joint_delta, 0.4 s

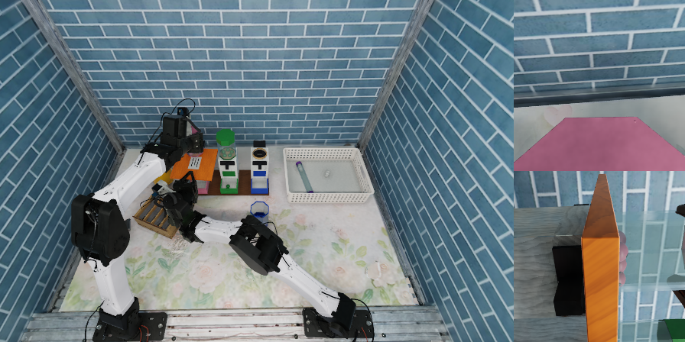R joints 60 151 116 39 65 -93, 450 166 162, 100 -8 2, -2 -2 100, 6. L joints -17 113 101 -20 -12 -7, 559 169 238, 85 -4 -52, -5 -100 0, 65. Camera -120 -62 867, 64 -1 -77, -1 -100 0

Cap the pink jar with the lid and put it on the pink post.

R543451422506553508494 L500500500497499500477
